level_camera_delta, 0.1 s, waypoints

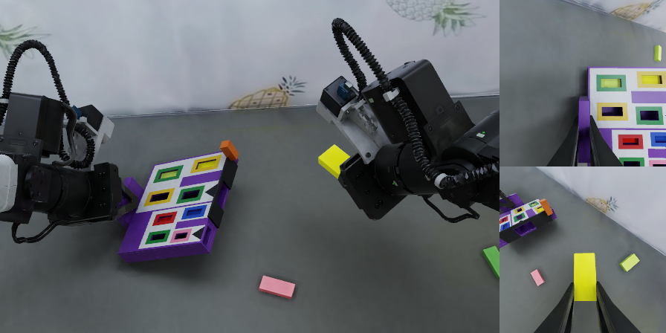R 127 671 467, -33 81 49, 75 -9 65, 28. L -166 770 490, 51 78 37, 86 -49 -15, 12. Camera 808, 0 81 58, 100 0 0

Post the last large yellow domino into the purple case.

R470480480500479484472 L512480502512504486488
